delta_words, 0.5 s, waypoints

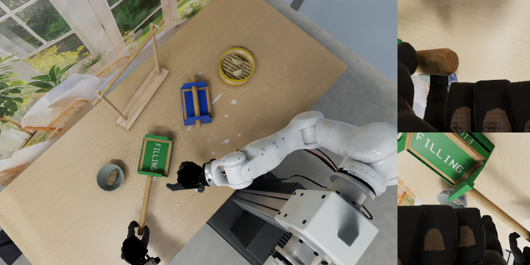R -34 968 25, -3 99 -16, 100 2 -8, 88, tips -46 -104 178, -38 -222 183, 3 -140 115, 13 -136 104, 23 -130 90. L -213 1044 -161, 28 62 74, -96 18 21, 18, tips -22 136 181, -22 177 183, -9 137 114, 2 136 103, 13 133 91. Camera 1130, 1 98 20, 100 -1 0

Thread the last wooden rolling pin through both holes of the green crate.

R right 0 tipaway 0 open 2t501500500i501501500r500500500l500500500 L right 3 away 14 tipaway 0 close 18t500500500i500500500
